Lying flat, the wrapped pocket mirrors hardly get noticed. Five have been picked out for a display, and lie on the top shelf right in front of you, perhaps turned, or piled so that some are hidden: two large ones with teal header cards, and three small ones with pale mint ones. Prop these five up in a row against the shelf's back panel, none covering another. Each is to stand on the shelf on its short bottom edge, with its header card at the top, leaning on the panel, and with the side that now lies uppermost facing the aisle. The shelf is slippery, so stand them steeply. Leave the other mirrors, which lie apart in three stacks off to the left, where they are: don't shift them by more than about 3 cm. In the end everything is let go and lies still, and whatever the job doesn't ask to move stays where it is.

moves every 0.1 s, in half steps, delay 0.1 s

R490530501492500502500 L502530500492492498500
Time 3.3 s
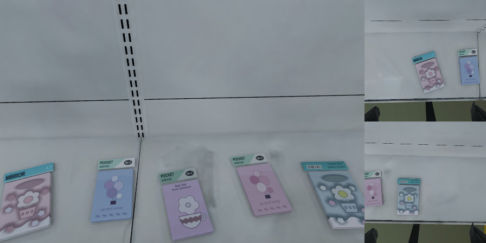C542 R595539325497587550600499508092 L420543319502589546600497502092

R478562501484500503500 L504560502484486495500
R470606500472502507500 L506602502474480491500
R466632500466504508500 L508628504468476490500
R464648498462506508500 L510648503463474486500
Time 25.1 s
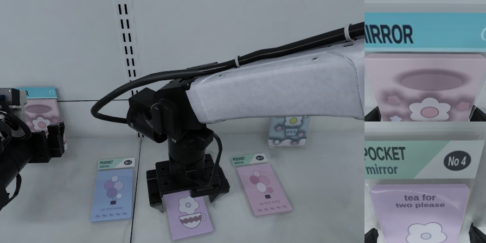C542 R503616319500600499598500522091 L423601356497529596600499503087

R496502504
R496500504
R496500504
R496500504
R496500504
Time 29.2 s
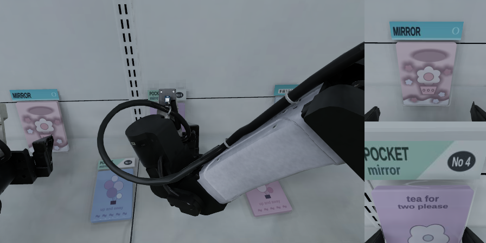C542 R493601358494527596600500506075 L424596341497528596600499504092

R498494500
R498494500
R498494500
R498494500
R498494500
R498494500
R498494500
R498494500
R498496500
R498496500
R500496500
R500504506
R499512514502500500490
R499514514
R501524512
R502536504496498494517
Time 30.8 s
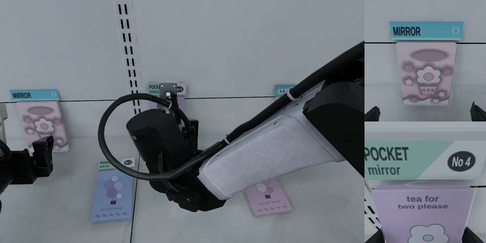C542 R493598360494524597600504506075 L424596341497528596600499504092

R502538502496498494517
R502540500496498494512
R502544498494498492500
R504548498494498492500
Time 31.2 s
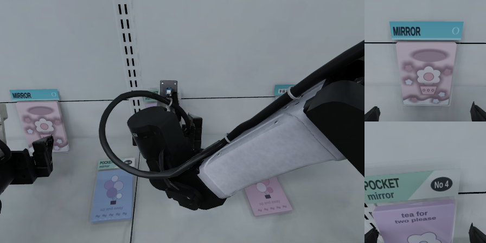C542 R492596360493523597600505506090 L424596341497528596600499504092

R504548498492498492500
R504544498494498492500 L522502495486498497500
R502532498494500494500 L545504490472494495500
R503516490 L567484492462492494500
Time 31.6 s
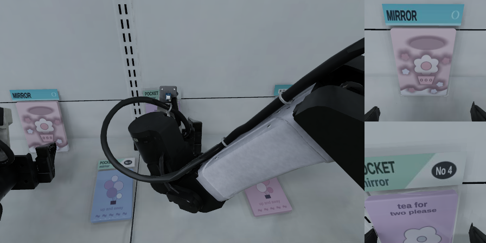C542 R493601360493525597600502506090 L428603337499543590600499501092

R503504484 L568460504458488492500
R502494470 L570450508454486492500
R504490454 L573452512452484489500
R509484434493498512500 L578460510448484489500
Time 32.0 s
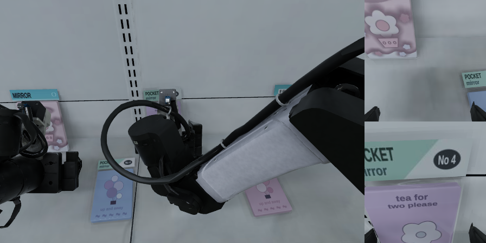C542 R493604359494527596600500507090 L442603331500575566600499501092

R506470422487496525500 L584472508445484489500
R540454430463496524500 L586484505441484489500
R569454440441494517500 L590488505439484489500
R587454449429494516500 L588496507443486489500
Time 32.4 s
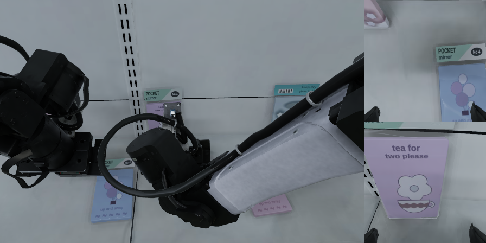C542 R500605346493549587599495511090 L453601327497596529600502506092

R592462461425496520500 L586504509447488489500
R590478459423492516500 L567526512460490490500
R578480456423490514500 L553544513472490493500
R566470459425486512500 L534550510484492493500
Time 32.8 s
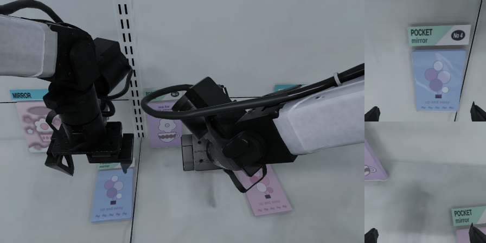C542 R523605340498583555599496509090 L463605327498600502600502509092

R562460463429484512500 L524548507492494496500
R556462467435484509500 L516528509
R552472469440486505500 L512520507
R531502476454486504500 L510518501
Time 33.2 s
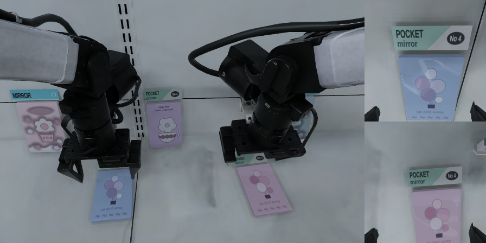C542 R538600334500599516599498511090 L464609327500600499599501511092

R523538477462490502500 L510518501
R509552482476490501500 L508518500
R499548488488494503500 L508518500
R497528490496496502500 L506514500
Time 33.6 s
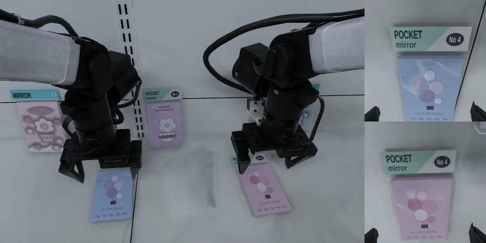C542 R541607333500600502599500515090 L465610327500600499599501511092

R501518486 L504508500
R505514482494498498500
R505514484
R505512484
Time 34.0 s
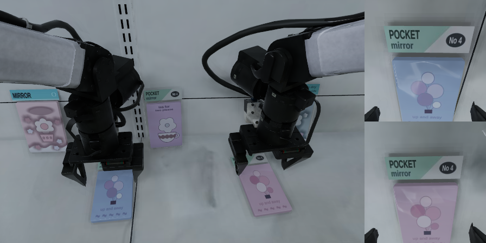C542 R540608333499600502599501516090 L465611327500600498599500512092

R505512484
R505510486
R503506490
R498502496
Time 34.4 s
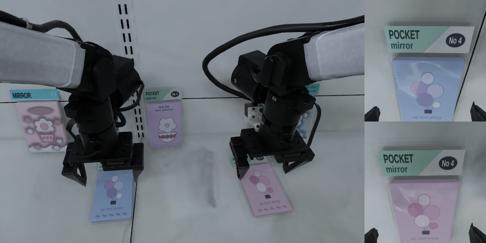C542 R541609331500600500599500516090 L465611327500600498599501512092

hold
hold
R500506498 L502504500
R500512498500498502500 L502508498
R500516494 L502514496
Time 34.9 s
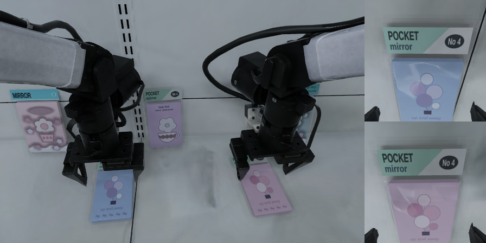C542 R541610331499600500599501516090 L466611328500600499599500512092

R500516494500496500500 L500518492
R500514494 L497518488
R500514496 L495520488
R500516498 L497520490
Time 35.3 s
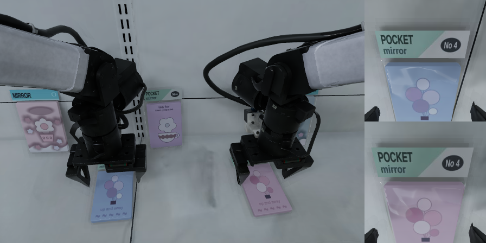C542 R541613331499600500599501517090 L467613328500600500599500511092

R500516498 L497520490
R502518498 L495522488
R502518498 L495522490
R502518498 L495522490
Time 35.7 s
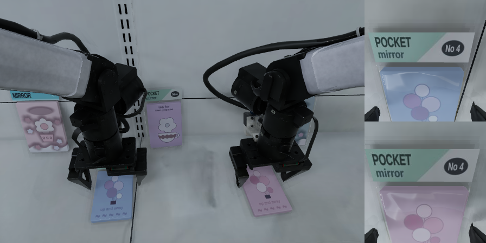C542 R541615331498600500598501517090 L467616328500600500599500511092

R502512498 L495516490
R502506498 L495510490
L494506492
L494504492
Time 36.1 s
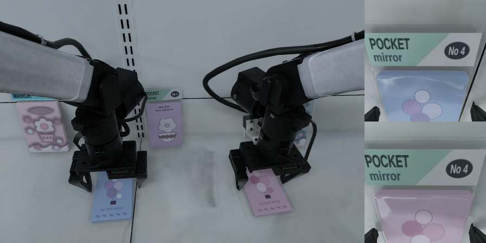C542 R541617330499600500598501517090 L466617327500600499599500511092

L496504494
L498502496
hold
hold
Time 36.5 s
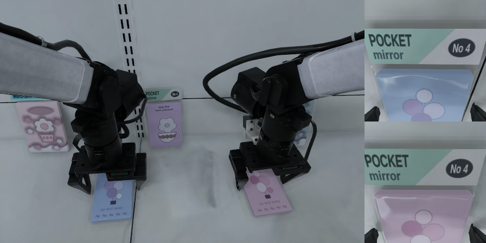C542 R541617330499600500598501517090 L466618326500600498599500512092

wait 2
R498500500500500500470 L498500500500500500470
R498500500500498500470 L498500500500500500470
R498500500500500500486 L500500500500500500486
R498500500500500500487 L500500500500500500487
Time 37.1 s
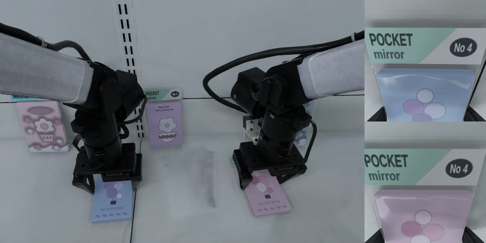C542 R541617330499600500598501517075 L466618326500600498599500512076

R498500500500500500487 L500500500500500500487
L500500500500500500487
R500470500504502498490 L494470502504500504490
R498440502508504494490 L490440505510502509490
R487414515536508500490 L485414519536504510490
R474392541568512510490 L486390543568506508490
R473380551589514515490 L479384551588508509490
R486390543589516513490 L468398542590506511490
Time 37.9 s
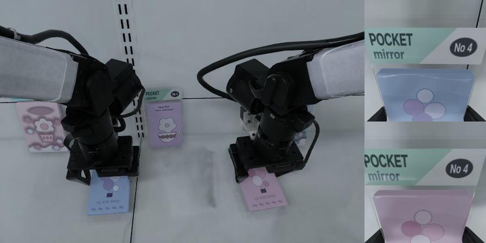C542 R536606333494597524598502518075 L465607330500597523600498509076

R498414540588518507490 L460420538585506517490
R506426540586518501490 L456432536581506520490
R509440551584518498490 L458446546581506520490
R511448561584518496490 L459456552581504520490
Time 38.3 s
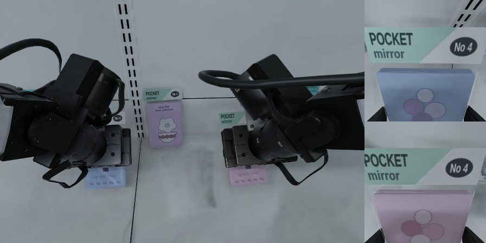C542 R530597340487574566599503515075 L463597338501574568600494505076

R514470569578518494490 L461482558573500520490
R514498573571520492490 L461502562565498519490
R517530565549518489490 L465528562545496520490
R519542557533516486490 L465546554529494520490
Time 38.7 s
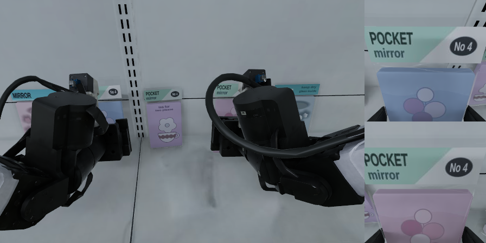C542 R527595353488537592599506511075 L461595350502537593600493501076

R517526549523512489490 L475534547517494515490
R516512547516510493490 L482520543511496513490
R516494535510510497490 L488500531508496508490
R508478528510508501490 L492480530510496505490
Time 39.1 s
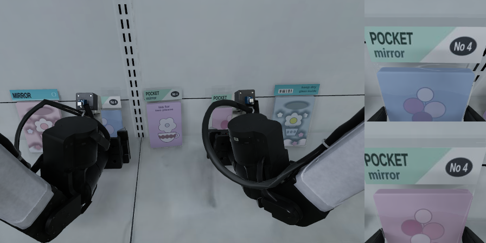C542 R527602357491530595600500510075 L459603355499531595600498501076

R507478520508508502490 L495478522508496502490
R507478520508508502490 L495478522508496502490
R507478520506508502490 L495478522508496502490
R507476520506506502490 L493478522508496502490
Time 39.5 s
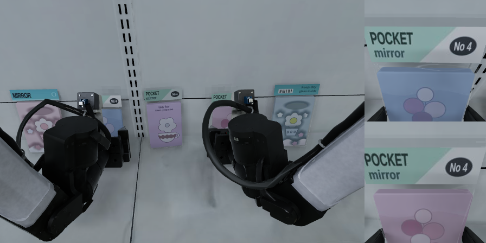C542 R527602358492529595600500509075 L459603355499531595600499501076

R507478516506506502490 L493478518508496500490
R503482510504504502490 L495482512506498500490
R500486506 L498488506
R500490504 L498494504
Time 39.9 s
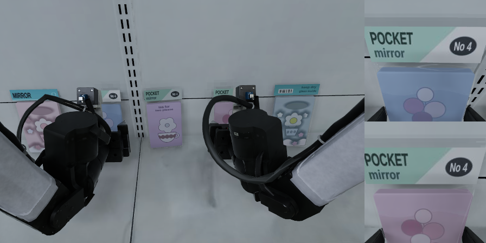C542 R528600360494527596600500507075 L458601357498529596600499502075

R500492500 L500494502
R500494500 L500494502
R500494500
R500494500
R500494500
R498494500
R500494500
R498494500
R500494500
R500494500
R500494500
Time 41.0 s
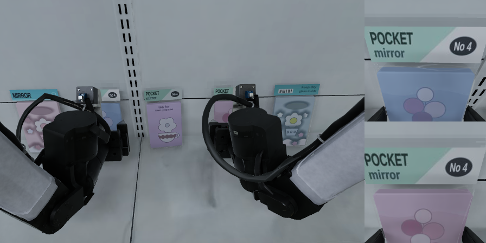C542 R528600360494527596600500506075 L458600358498529596600500503075

hold
hold
hold
hold
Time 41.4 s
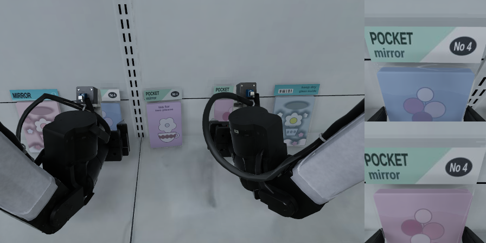C542 R528599360494527596600500506075 L458600358498529596600500503075

R500510502 L502506504
R500518504 L501512510
R498520506502500500490 L501518510
R498526504 L500532506498500502490
R498534502496498496517 L500536498494500504518
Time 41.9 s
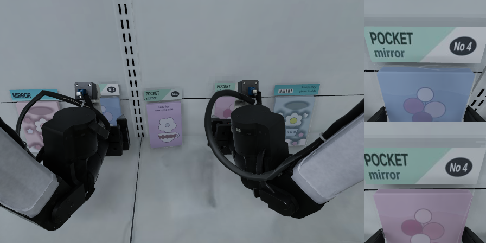C542 R528597361494523597600503506075 L458598360497524597600498503075

R500536500494498494517 L500534496492500504518
R498532500494498496512 L500528496494500504512
R498532500494498496500 L500528496492500504500
R496532498496498496500 L500530494492500504500
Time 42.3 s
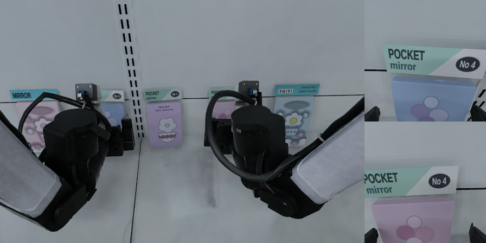C542 R528598361494524597600502506091 L458598360497523597600497503091

R496528498496498496500 L500532494492502506500
R498518492 L501528486492502504500
R499510484 L501518480494502504500
R500506468 L502506466
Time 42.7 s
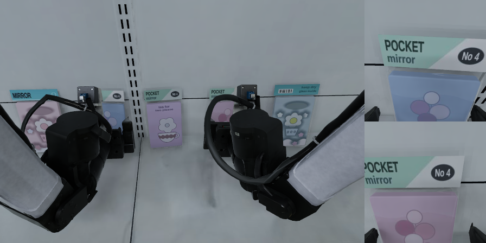C542 R528600361494524597600502506091 L458601360497525597600498503091

R503502452 L501502450
R508490432 L500486430
R508466420 L502464420
R510454424 L500460424
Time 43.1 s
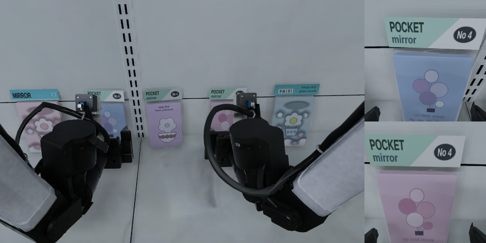C542 R528600354493527596600499508091 L458600352499527596600500501091

R514458433502506504500 L498468432
R517478453502506502500 L495484452
R516490471502506502500 L492494470500494498500
R515498483 L491504479
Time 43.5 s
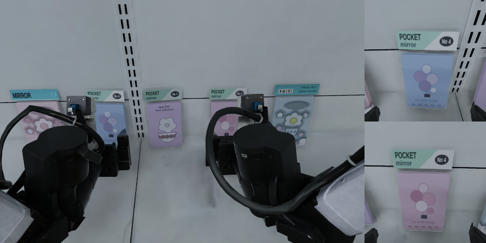C542 R528595347493526596600499508091 L459595345498526597600500502091

R513498485 L493506482
R511498485 L495506482
R509498484 L495506482
R507496488 L497502486
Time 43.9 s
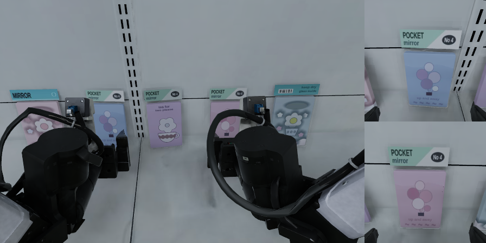C542 R529596346494526596600499506091 L458596344497526596600500503091

R504494494 L498500492
R502496496
hold
hold
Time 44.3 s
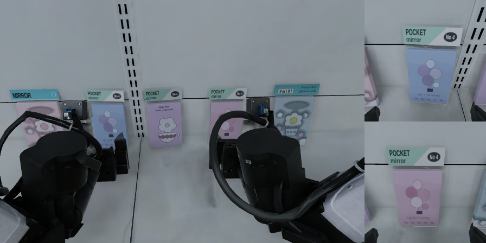C542 R529595345495525597600500506091 L458596343497526596600500504091

hold
hold
hold
hold
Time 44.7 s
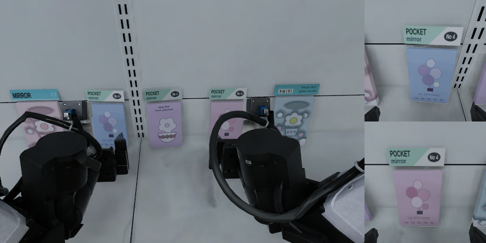C542 R529595345495525597600500506091 L458596343497526596600500504091

hold
hold
hold
hold
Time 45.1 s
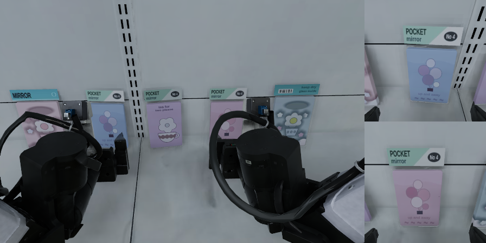C542 R529595345495525597600500506091 L458596343497526596600500504091

hold
hold
hold
hold
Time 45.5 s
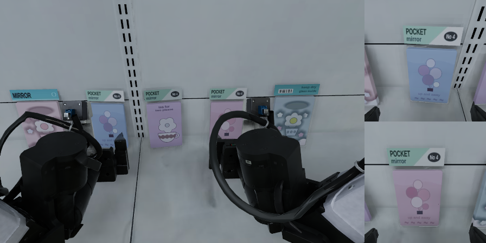C542 R529595345495525597600500506091 L458596343497526596600500504091

done
